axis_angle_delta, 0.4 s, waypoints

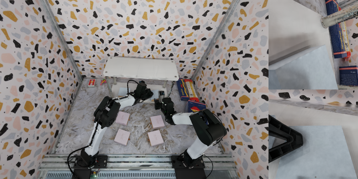R 420 -154 106, 90 19 -40, 20 -98 -1, 43. L 472 -113 113, 51 -71 -48, -14 -62 77, 4. Camera -117 52 870, 64 -2 -77, -1 -100 2

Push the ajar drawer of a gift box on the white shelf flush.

right position: 0.8 -0.1 -1.5; rotation: -0.41 0.91 0.05 2.9; gripper: 4.4
left position: -0.9 0.7 -2.8; rotation: 0.64 0.77 0.03 4.8; gripper: 0.5
